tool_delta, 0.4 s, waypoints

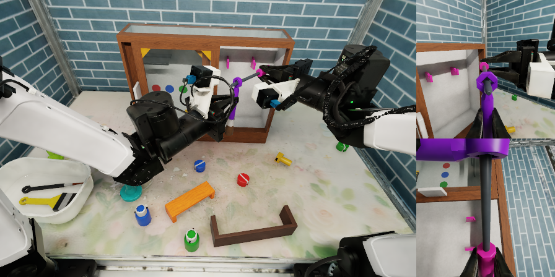R 138 221 473, -70 0 71, 2 -100 3, 18. L 61 256 404, 75 -16 64, 65 -1 -76, 12. Camera 522, 2 68 74, 100 -3 0

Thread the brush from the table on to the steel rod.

R504499501501501500486 L487498536499500500488
